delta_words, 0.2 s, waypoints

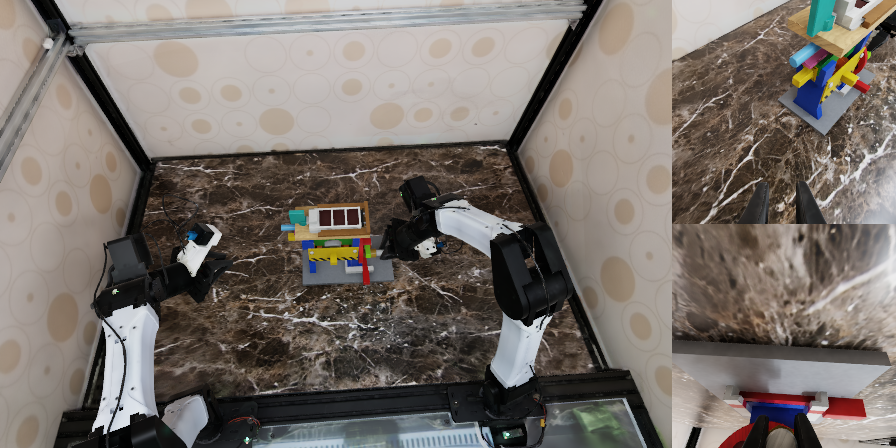R 122 878 478, -48 88 4, 4 6 -100, 15. L -233 726 376, 59 53 61, 72 0 -69, 19. Camera 927, 0 84 54, 100 0 0

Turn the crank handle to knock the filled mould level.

R left 6 up 26 near 16 tipnear 1 ccw 1 tipleft 2 close 2 L right 0 open 1
